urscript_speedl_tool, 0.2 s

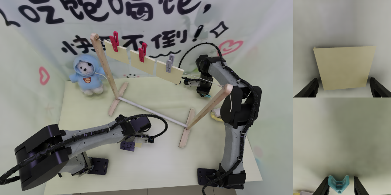R 336 740 366, 24 96 -12, 43 0 90, 40. L -80 741 103, 0 100 0, -16 0 -99, 82. Camera 754, 0 91 41, 100 0 0

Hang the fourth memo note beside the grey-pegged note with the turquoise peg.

speedl(in_tool([0.004, 0.004, -0.003, 0.01, 0.01, 0.01]), a=5) # right
rq_move(215) # right
speedl(in_tool([0.006, -0.005, -0.005, 0.01, 0.03, 0.00]), a=5) # left
rq_move(77) # left
